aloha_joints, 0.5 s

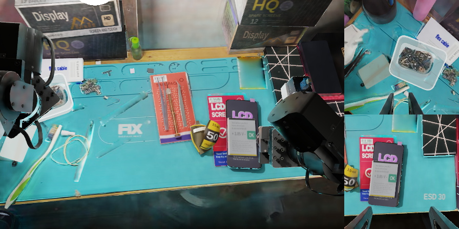R joints 43 77 54 -51 18 43, 236 -156 121, 41 -2 -91, -4 -100 1, 77. L joints -8 88 64 -48 -19 -45, 336 325 119, 32 29 -90, 65 -76 -1, 21. Camera 107 92 653, 34 -8 -94, -9 -99 5
[-0.132, 1.542, 1.115, -0.840, -0.338, -0.788, 0.22, 0.757, 1.336, 0.950, -0.888, 0.309, 0.754, 0.82]

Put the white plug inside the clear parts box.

done
